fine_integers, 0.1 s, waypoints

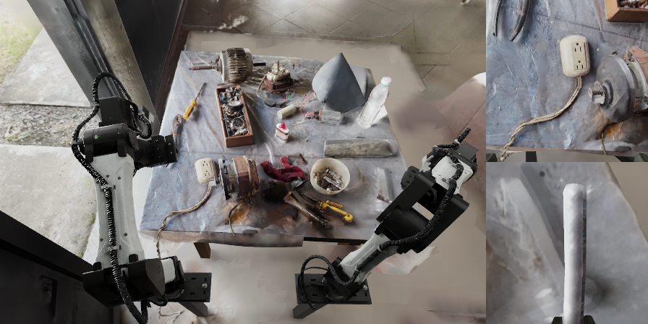R 280 -489 77, 31 -2 -95, -51 -85 -14, 13. L 269 246 269, 48 -17 -86, 10 -96 25, 86. Camera -154 20 884, 55 1 -83, 1 -100 -1
27975,-48923,7676,-29230,8449,-4672,1345,26878,24581,26858,28262,2283,7132,8557

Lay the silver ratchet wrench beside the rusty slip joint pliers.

28446,-45725,13701,-27548,8371,-6018,0,26969,22836,27750,26811,2960,7602,8166
